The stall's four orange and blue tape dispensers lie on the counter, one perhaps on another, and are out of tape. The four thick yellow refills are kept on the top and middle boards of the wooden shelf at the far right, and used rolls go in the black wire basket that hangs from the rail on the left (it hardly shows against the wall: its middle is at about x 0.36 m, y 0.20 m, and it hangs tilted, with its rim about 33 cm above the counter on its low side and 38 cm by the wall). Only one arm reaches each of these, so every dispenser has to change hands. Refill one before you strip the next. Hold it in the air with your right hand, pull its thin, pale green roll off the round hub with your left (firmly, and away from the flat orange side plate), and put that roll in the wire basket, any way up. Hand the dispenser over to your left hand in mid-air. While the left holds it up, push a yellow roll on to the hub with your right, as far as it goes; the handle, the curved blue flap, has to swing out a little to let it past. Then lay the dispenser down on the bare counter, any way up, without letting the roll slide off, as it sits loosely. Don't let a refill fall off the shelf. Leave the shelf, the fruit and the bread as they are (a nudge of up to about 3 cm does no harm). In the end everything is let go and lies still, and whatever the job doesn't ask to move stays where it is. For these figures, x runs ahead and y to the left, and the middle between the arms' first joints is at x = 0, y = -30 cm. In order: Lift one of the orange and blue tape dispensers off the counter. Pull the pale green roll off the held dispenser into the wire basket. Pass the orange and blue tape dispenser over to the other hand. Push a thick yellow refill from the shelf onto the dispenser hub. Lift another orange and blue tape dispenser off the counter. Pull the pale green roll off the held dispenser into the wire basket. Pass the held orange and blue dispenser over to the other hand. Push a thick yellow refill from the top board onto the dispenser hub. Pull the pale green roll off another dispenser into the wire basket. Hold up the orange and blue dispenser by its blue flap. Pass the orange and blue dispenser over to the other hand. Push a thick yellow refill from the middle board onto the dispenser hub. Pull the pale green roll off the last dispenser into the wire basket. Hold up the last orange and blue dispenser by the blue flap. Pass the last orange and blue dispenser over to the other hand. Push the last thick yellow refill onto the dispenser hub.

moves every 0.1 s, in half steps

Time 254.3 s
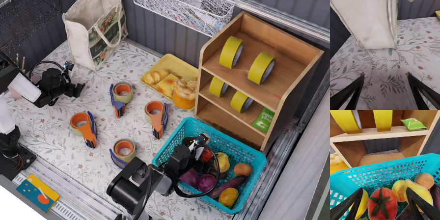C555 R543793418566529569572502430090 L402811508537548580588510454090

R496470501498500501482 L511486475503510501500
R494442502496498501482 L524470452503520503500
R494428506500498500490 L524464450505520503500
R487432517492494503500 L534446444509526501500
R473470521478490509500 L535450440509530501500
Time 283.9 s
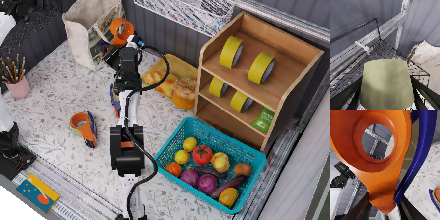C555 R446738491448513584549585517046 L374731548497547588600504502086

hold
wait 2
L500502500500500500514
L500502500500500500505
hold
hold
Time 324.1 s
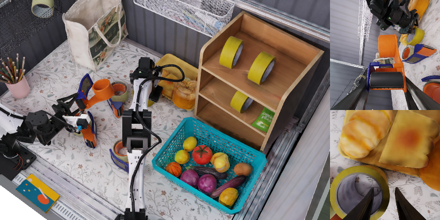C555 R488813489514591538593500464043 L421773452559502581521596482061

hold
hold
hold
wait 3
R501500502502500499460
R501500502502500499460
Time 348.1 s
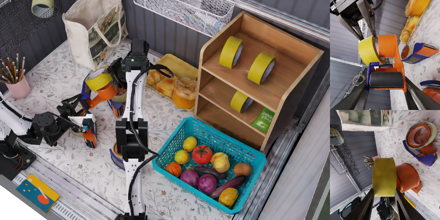C555 R443759471428559536548580465042 L424778455556501583522596484061

R480426490523492507490
R480426490525492506490
R480426490525492506490
R480426490525492506490
R481430487523492507490
R485442488517492507490
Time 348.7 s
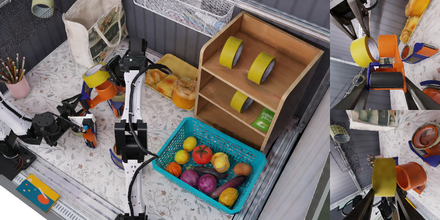C555 R441752470426555539548583472042 L424778455556501583522596484061

R491464492510494505490
R496492499
R499508504
R502508506
R502508506
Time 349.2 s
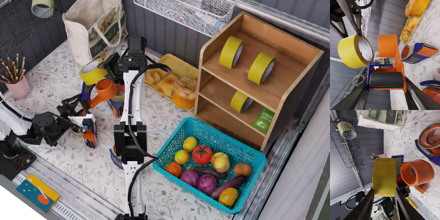C555 R440748469424552539546585476042 L424778455556501583522596484061

R502510506
R501516504
R501520504
R501520504
R501518504
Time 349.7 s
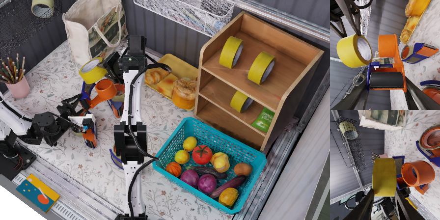C555 R440748470424552540547585477042 L424778455556501583522596484061

R501516502
R502508499
hold
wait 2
R504504501504500499490
R509510501508500497490
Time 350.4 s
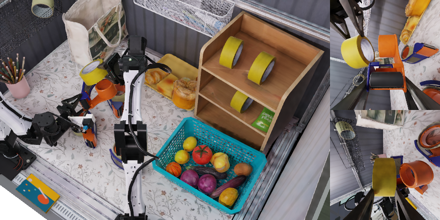C555 R440751470424553538547585475042 L424778455556501583522596484061

R509516501512500498490
R509502501518498498490
R508480499523498499490
R513464500527498499490
R515470495523500499490
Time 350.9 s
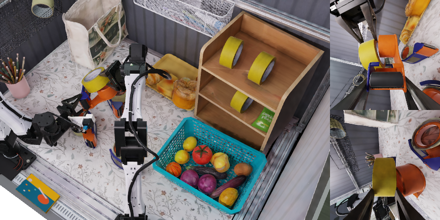C555 R440761470424554536548584475042 L424778455556501583522596484061

R517478494519500500490
R518480492517500501490
R520482491515502499490
R526482489512502498490
R530484488509502497490
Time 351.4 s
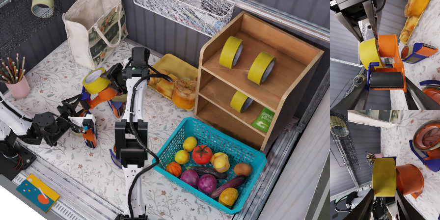C555 R441761469422551537547586480042 L424778455556502583521596484061

R534488487512502504490
R537492484515504512490
R539500483516506522490 L498496501
R535504486514506529490 L496494501
R530508490512506530490 L495492504498496494490
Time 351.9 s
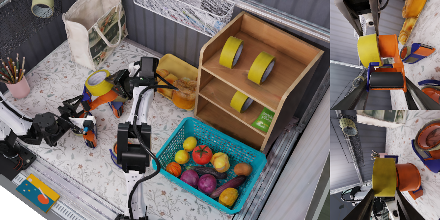C555 R445761466417539540537592487042 L424779454558503582519597484061

R525510494511506528490 L493490504497496492490
R520514496506506517490 L493488504497496492490
R518518498501506508490 L495486504497496491490
R519522500499508503490 L497484503498496488490
R521532499496508499490 L499484503498498488490
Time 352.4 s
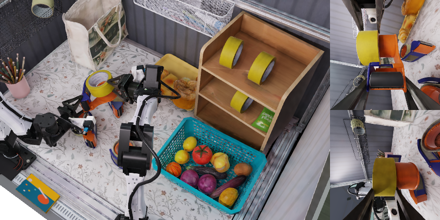C555 R446762465412524541525597496042 L423780455556503583517597484061

R523540499493510498490 L500484500499500490490
R523546499489510497490 L502484499499500490490
R523546499486512496490 L500486500499500490490
R525552498484512497490 L500486500499500490490
R525558498482514497490 L500486500499500490490
